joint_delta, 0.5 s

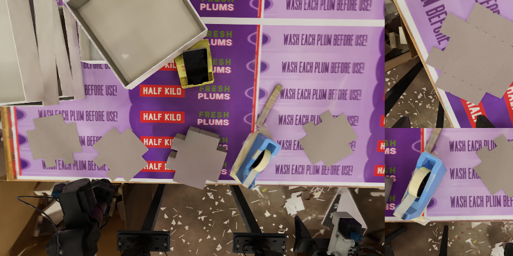R joints -12 77 98 -84 -6 -11, 273 -269 306, 48 1 -88, 1 -100 -1, 92. L joints 11 91 84 -78 -10 -56, 286 317 172, 5 19 -98, 93 -38 -2, 57. Camera 576 43 846, -14 0 -99, 2 -100 -1

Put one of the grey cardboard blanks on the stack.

L555563476540535279499
